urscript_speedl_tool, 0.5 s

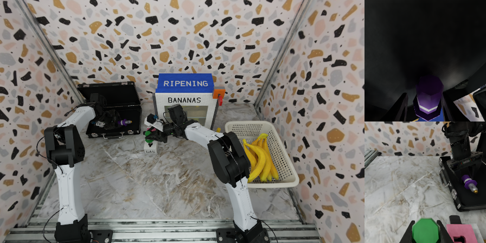R -154 658 460, -92 38 -3, -3 2 100, 29. L -356 763 617, 35 86 38, -14 -35 93, 46. Camera 795, 1 77 64, 100 -1 0

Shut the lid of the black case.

speedl(in_tool([-0.001, -0.002, -0.001, 0.01, -0.01, -0.01]), a=5) # right
rq_move(255) # right
speedl(in_tool([-0.033, 0.078, -0.116, -0.45, 0.19, 0.12]), a=5) # left
rq_move(132) # left
